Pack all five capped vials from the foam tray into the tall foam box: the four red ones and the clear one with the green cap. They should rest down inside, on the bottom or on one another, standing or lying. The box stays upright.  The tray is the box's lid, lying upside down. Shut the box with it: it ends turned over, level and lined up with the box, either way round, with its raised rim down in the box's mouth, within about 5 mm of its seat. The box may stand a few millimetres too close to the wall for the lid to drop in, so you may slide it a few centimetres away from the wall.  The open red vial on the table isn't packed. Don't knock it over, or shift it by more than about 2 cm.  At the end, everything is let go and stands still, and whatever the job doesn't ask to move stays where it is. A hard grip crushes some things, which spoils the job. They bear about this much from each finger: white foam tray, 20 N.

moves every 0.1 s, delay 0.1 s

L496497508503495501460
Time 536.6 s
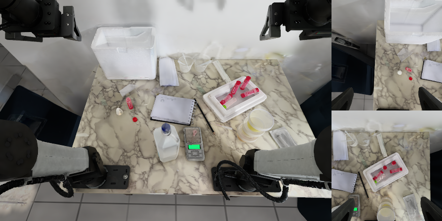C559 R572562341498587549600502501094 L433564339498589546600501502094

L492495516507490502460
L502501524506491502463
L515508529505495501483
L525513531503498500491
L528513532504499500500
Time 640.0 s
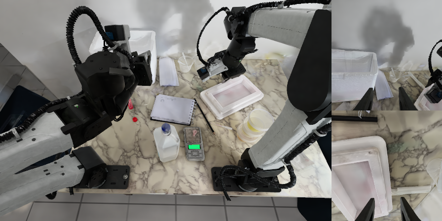C559 R551619355497599514462485591036 L485577342526513596595479477037

R498508498495494497500 L492480503508491489500
R498508498495496498500 L490474505508492488500
R498508497495497498500 L491474508508494489500
R499509496495497498500 L492474509508495489500
R499509496495497498500 L493472509508495489500
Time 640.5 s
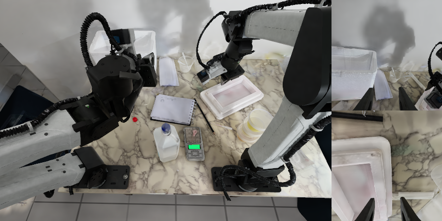C559 R551622355497599511458489590036 L486579343523513596595478480037

R499507496495497498500 L494470506509496489500
R499505497496497498500 L496469503509497489500
R499503497497498498500 L495468502509497489500
R498502497497498498500 L495469501509497490500
R498502497497498498500 L495470501508497490500
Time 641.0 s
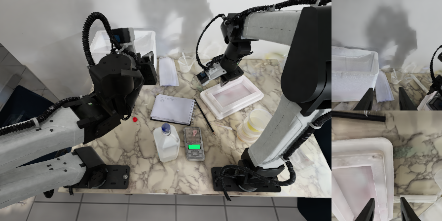C559 R551623355497600509457491590036 L486579345522512597596477482037

R498501497497498498500 L495470501508497490500
R499501497497498499500 L495472501507497491500
R500501496497499499500 L495475501507498492500
R501501494497499499500 L495482500505498495500
R501501494 L495491499503498497500
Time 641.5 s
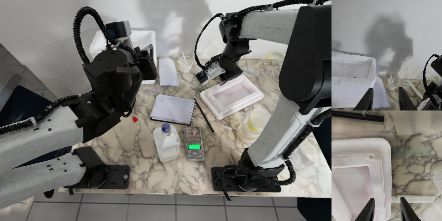C559 R551623356498600508456492589036 L485573345521504598594471481037

R500501495 L498497499
R500501497
L499503500
L500503500
L500503500
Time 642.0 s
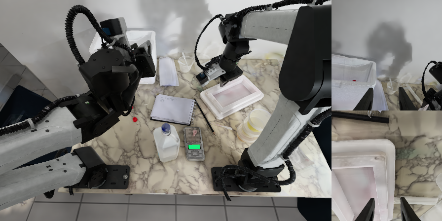C559 R551624355499600507455494589036 L485571345520502598593470482037

L501503500
L501502500
L501502500
L500502500
L500502500
L500502500
R500509496497499500500 L500502500
R500517492493498500500 L500502500
R500523492492498500500 L501502500
R500525493492499500500 L501502500
R500519495494500500500 L500502500
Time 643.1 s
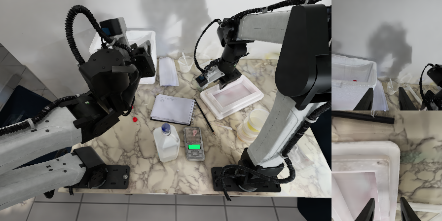C559 R551628354499600502454498589036 L484571345520502598594470482037

R500513496496500500500 L500502500
R500508497498500500495 L501502500
R500505498499500500495 L501502500
R500504498500500500495
R500504498500500500495
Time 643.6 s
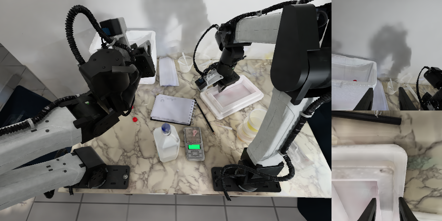C559 R551631353500600498454502589031 L484571345520503598594470482037

R500504498500500500495
R500504498500500500495
R500503500500500500495
R500502502501500500495
R500501502501500500495
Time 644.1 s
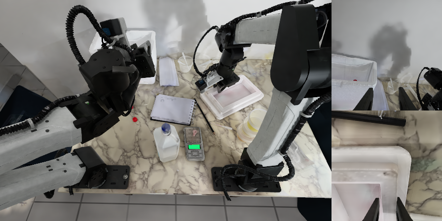C559 R551632352500600497454503589022 L484571345520503598594470482037

R500501502501500500495
R500500501500500500495
hold
hold
hold
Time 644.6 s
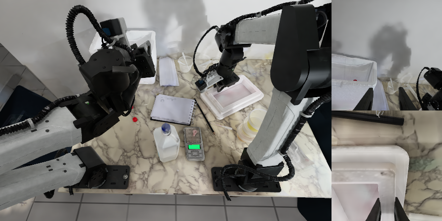C559 R551632352500600497454502589018 L484571346520503598594470482037

R495489499502501504500
R490478499504502507500
R484460494504507513500
R477443490504511520500
R473429489503515524500
R472424492502517527500
R470427497499518529500
R468432497496517530500
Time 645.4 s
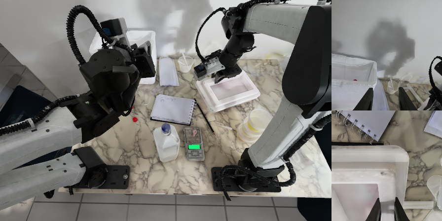C559 R543613353478598505465488593018 L485572346520503598594470482037

R463439500492516531500
R461444503490515531500
R458447507489515532500
R457450510488514532500
R454449513489513533500
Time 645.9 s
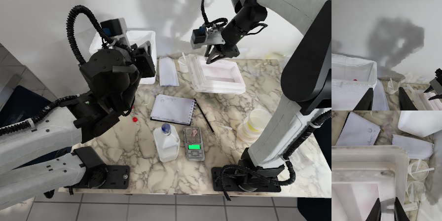C559 R531594358451587506484484597018 L485572346520503598594470482037

R451446517490512534500
R448446522492510534500
R446446527493508535500
R450451527494508533500
R453454528494508532500
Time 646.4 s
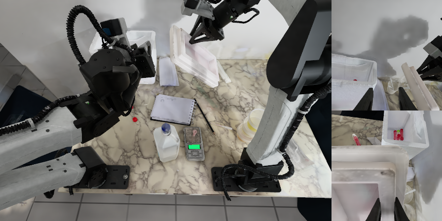C559 R517581367429570507499488599018 L485572346520503598594470482037

R463460522496507527500
R463461520497506526500
R465463517498506525500
R466467514498505524500
R476472508499503519500
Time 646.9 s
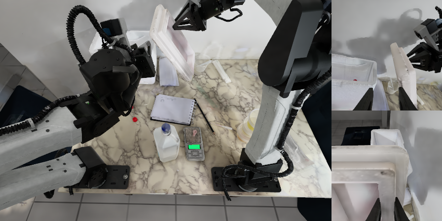C559 R504575375415551511511497599018 L485572346520503598594470482037

R481466507502503517500
R484461507504502515500
R484462505504501514500
R485461503505500513500
R486464501505500512500
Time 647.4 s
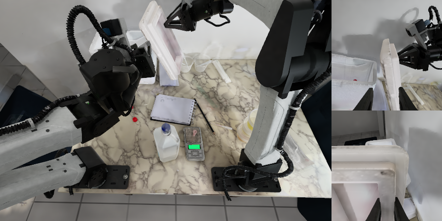C559 R497574380410542515518503598018 L485572346520503598594470482037

R488467500504500511500
R489467500505500511500
R489465500505499511500
R492466498506499510500
R494466496506498509500
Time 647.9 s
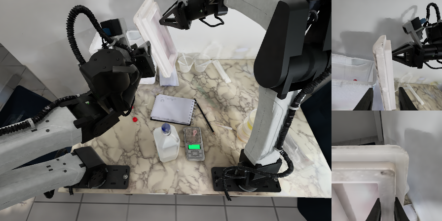C559 R494574383409538518521506598018 L485572346520503598594470482037

R496469494506497508500
R496468493506497507500
R497469493506497507500
R497469492506497506500
R497472492506497505500
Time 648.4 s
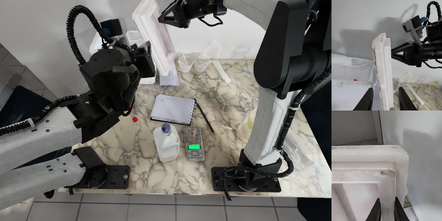C559 R494572383408535518521506597018 L485572346520503598594470482037

R498478494505497504500
R499488497503498502500
R499497500
R500501502
R500502502
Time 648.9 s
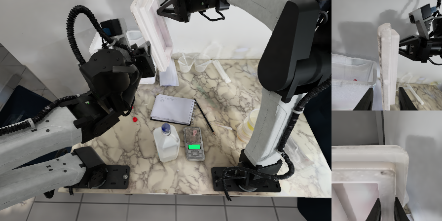C559 R493565381406530517518502598018 L485572346520503598594470482037

R500501502
R500501502
R500501502
R500502502
R500503502
R500504501
R501505501
R501505501
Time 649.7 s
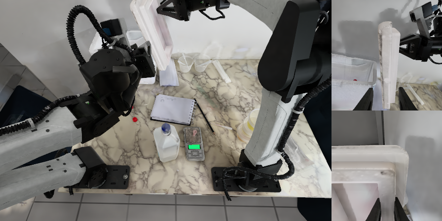C559 R493564381406530517518501598018 L485572346520503598594470482037

R501505501
R500505501 L503495506502502498500
R501504502 L506490511504503496500
R500504502 L507491517504502497500
R500504502 L506489519504502496500
R500504502 L505487517505501496500
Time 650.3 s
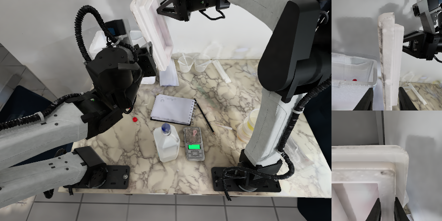C559 R493565381406530517518502598018 L485574349519505598594471483037

R500503502 L504485513505502496500
R500502502 L504486510505501496500
L503485510504501496500
L503487510504501497500
L501488510504500497500
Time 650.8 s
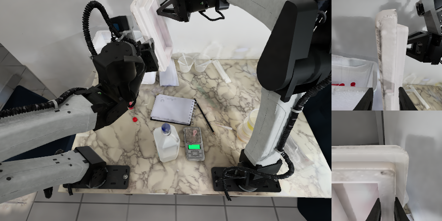C559 R493565381406531517518502598018 L486575354519506598594471483037

L501489510503500498500
L502489508503500498500
L502487506504501497500
L502488503504501497500
L501488502504501497495
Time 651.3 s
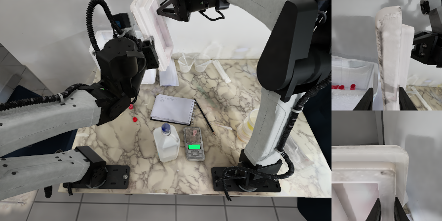C559 R493565381406531517519502598018 L486576357518506598595471485037

L501488502504501497495
L501488502503501497495
L501490502503501498495
L501492501502501498495
L501496500501500499495
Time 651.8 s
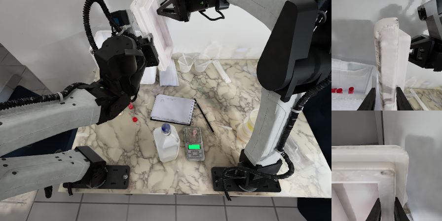C559 R493565381406531517519502598018 L486573357519503598594470483029

L500498500501500500495
L500499500500500500495
L500500500500500500495
L500501500500500500495
L500501500500500500495
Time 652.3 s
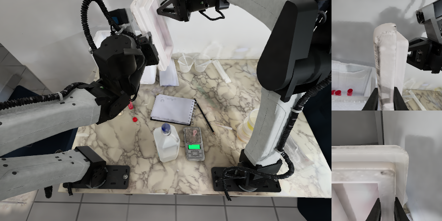C559 R493565382407531518519502598018 L486572357519502598594469483021

hold
hold
L500501500500500500508
hold
hold
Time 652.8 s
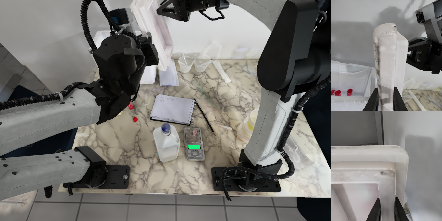C559 R493565382407531518519502598018 L486572357519502598594469483020

hold
hold
R500501499499500501518
R500501499499500501518
R500501499499500501511
hold
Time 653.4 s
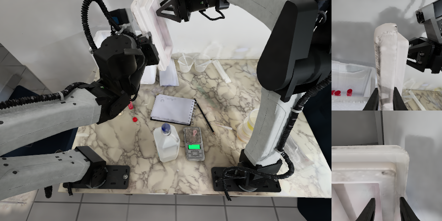C559 R493565382407531518519502598035 L486572357519502598594469483020

hold
hold
R510499495499499500500 L493512500495496507500
R520496491 L487523501492492513500
R531488489 L489518493491493518500
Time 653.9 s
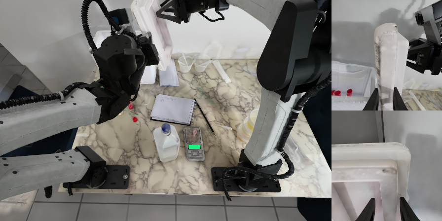C559 R494566381406531516518504598035 L486573357518504598594471483020

R541480489502500500500 L492508484492494521500
R537474488504500500500 L494500482494495518500
R535468486506499500500 L500484476497497519500
R532465484507498500500 L502479473497497521500
R532466483506498500500 L504478470496498523500
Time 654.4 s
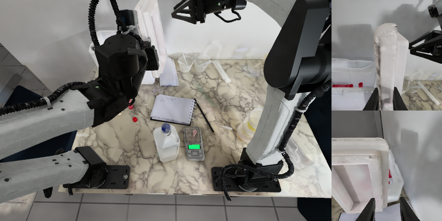C559 R507565381407531517520506598035 L487572351516511598598488485020

R533471483505499500500 L502477469496498524500
R531475482503498500500 L500480470496498527500
R524479483 L498487474495498526500
R515483485 L499491477495499529500
R507492489 L501493478495499532500
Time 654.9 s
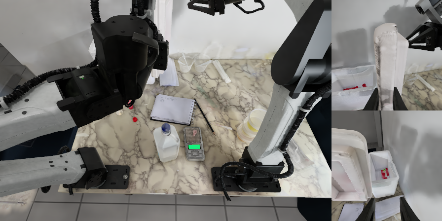C559 R518557378407530519520500598035 L494560341519516597598508480020

R504498491 L503490479496501534500
R503497494 L503490482496502536500
R503496495 L500493488497504537500
R503496496 L500494492498506536500
R503496498 L496494502500507535500
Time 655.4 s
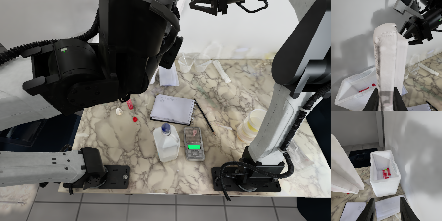C559 R518558376406531517518502598035 L498551335520522595590534473020

R503496499 L495494509502508534500
R502498500 L491496519504509533500
L488497526506509532500
R500502501 L487504531506509531500
R500502501 L489507533506510529500
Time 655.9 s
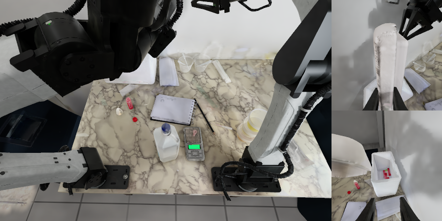C559 R518556376406530517518501598035 L494548342517526595571564470020

L495509525505509523500
L494512526505509522500
L491511529505509522500
L489508529506507520500
L486509530507506521500
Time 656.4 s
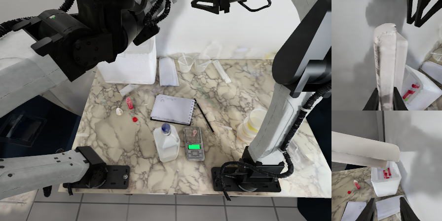C559 R518556376406530517518501598035 L486550355515525596550582471020

L488510529507507523500
L490509524506506520500
L487511524507505521500
L486513523508506524500
L478522521508504526500
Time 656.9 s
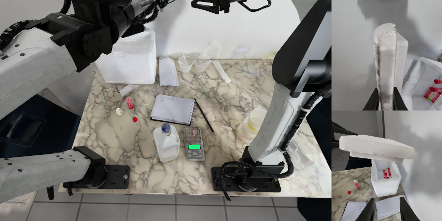C559 R518556376406530517518501598035 L477553366512521597525594477020

L476528516507503527500
L484522508506503521500
L486521500506503518500
L485522494507502516500
L481527490506501515500
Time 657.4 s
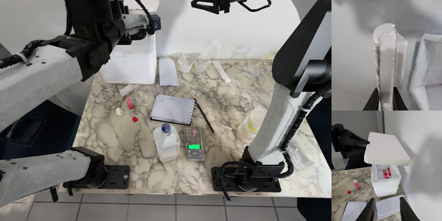C559 R518556376406530517518501598035 L468566370508520598499598480020

L485514491506500511500
L489506494507499507500
L492503496507499505500
L490510496505497504500
L489510497504496503500
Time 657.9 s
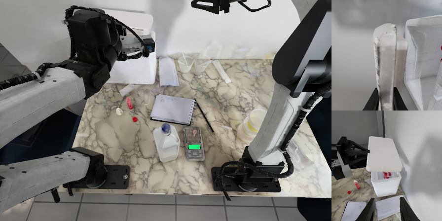C559 R518556376406530517518501598035 L464574368505519598489598481020

L491506497503496502500
L494504499503497501500
L496505501502497500500
L498507502
L500510503499498500500
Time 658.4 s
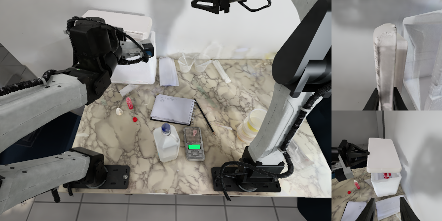C559 R518556376406530517518501598035 L464576368505516599489598485020

L501512503
L499511502
L498508501
L498506499
L497506498
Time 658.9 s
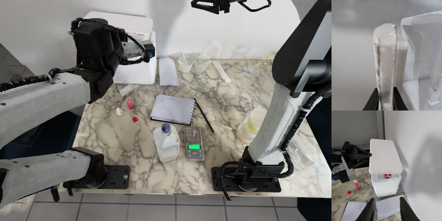C559 R518556376406530517518501598035 L464578370504517599489598484020

L497506498
L497507498
L498506499
L499503499
hold
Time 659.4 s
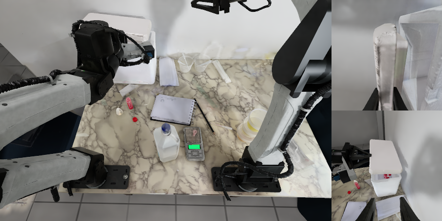C559 R518556376406530517518501598035 L463579369502517598488598483020

hold
hold
L504500500502502497500
L507500500503503495500
L509505499503504495500
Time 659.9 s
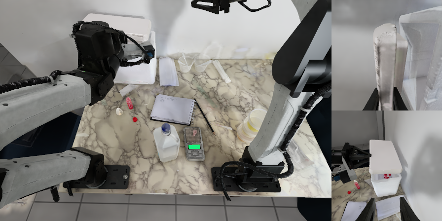C559 R518556376406530517518501598035 L463580369502516599490598484020

L510508499502505496500
L507509499502504497500
L505508500502503498500
L504505502503501499500
L504503503503500499500
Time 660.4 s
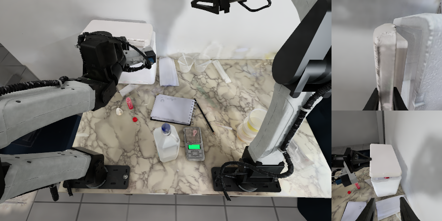C559 R518557376406530517518502598035 L464585369503516599493599485020

L506500504503500499500
L506498505504500499500
L506498505504500498500
L507500505503501498500
L505500504503500496500
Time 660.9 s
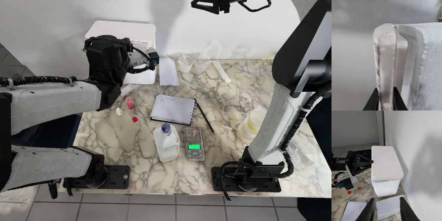C559 R518557376406530517518502598035 L467586370504513599494599487020

L503501502503500495500
L502500501504501495500
L502500500504501496500
L502502500504501497500
L502503500504501497500
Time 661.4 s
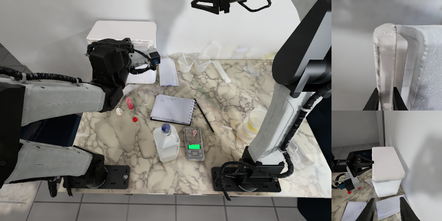C559 R518557376406530517518502598035 L467587371503508600498600492020

L502506499503501498500
L501508499
L501510499
L501511499
L501510500497501500500
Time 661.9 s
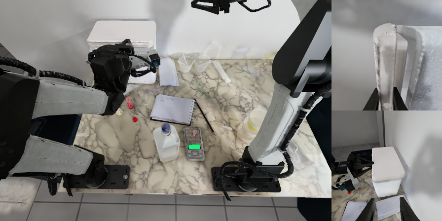C559 R518557376406530517518502598035 L467588371504503600500600497020

L502510500496501501500
L502510500496501501500
L502510500496501501500
L502510500496501501500
L501510500496501501500
L501510500496501501500
L501509500496501501500
L502509500496501501500
L501509500496501501500
L501509500496501501500
L501508500497501501500
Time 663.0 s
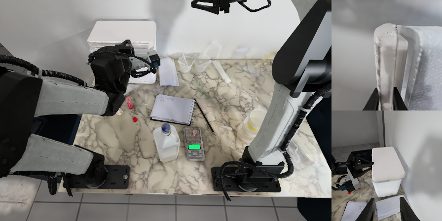C559 R518557376406530517518502598035 L467588371504503600500600497020

L500508500497501500500
L500507500
L501506500
L501506500
L501505500
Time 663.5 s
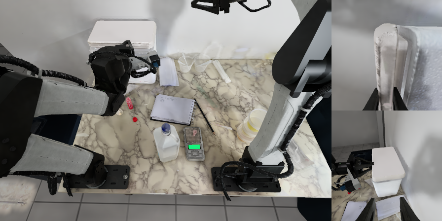C559 R518557376406530517518502598035 L467589371504504600500600496020

L501504500
L501503500
L501503500
L501503500
L501502500
L501502500
L501502500
L501502500
L501502499
L501502500
L501502500
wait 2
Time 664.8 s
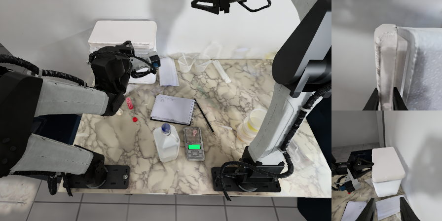C559 R518557376406530517518502598035 L467589371505504600501600496020

hold
L499495498501499500500
L498489497503499500500
L498489496502500500500
L498488494
L499487495498503503500
L500485496494505505500
L495472496493504507500
L490459495493503509500
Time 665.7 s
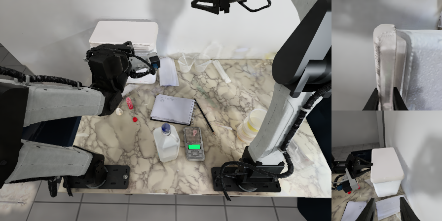C559 R518557376406530517518502598035 L468588369509510599499599490021

L488458493493502510500
L486457492494501510500
L486450497502499507500
L485441501510496504500
L488454504513494503500
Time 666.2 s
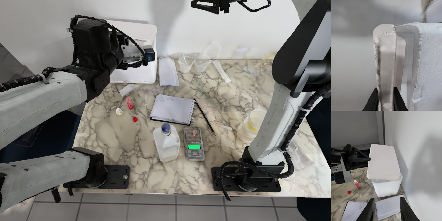C559 R518557376406530517518502598035 L466582367512530595491595471021

L490463505513493502500
L490470506513493502500
L490474506513493502500
L489477507512492502500
L488478507512492502500
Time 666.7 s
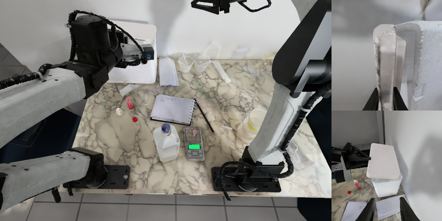C559 R518557376406530517518502598035 L466582368512530595491595471021

L490480506511492502500
L491482505510492502500
L493484504509493502500
L494486503509493502500
L494487503509494502500
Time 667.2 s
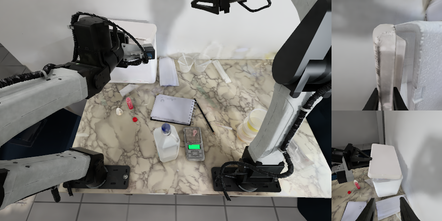C559 R518557376406530517518502598035 L466583369511529595492596472021

L493486502508494502500
L493486502508494503500
L493485502507494503500
L493485502507494503500
L492485502507495503500
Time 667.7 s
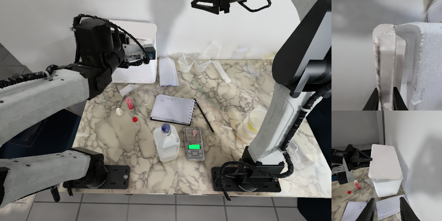C559 R518557376406530517518502598035 L466583369511528595493596473021

L492485502507495503500
L492485502507495503500
L493485502507495503500
L493486502506496502500
L496484502506497500500
